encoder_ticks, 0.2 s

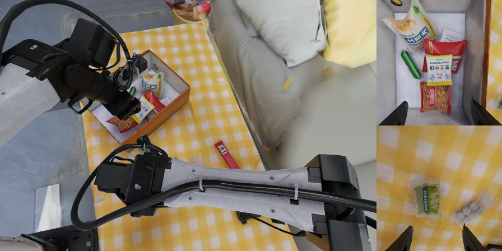R joints 71 106 81 -68 10 54, 132 -8 81, 14 -10 -99, 29 -95 14, 63. L joints -32 106 93 -57 9 22, 351 64 147, 20 -31 -93, -82 -57 1, 77. Camera 90 -17 612, 32 -15 -93, -19 -98 9
2856,3257,2968,1274,2162,2662,63,1686,3259,3105,1400,2154,2296,77

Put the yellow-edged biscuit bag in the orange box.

2845,3169,2977,1219,2158,2652,63,1687,3244,3130,1373,2155,2303,77
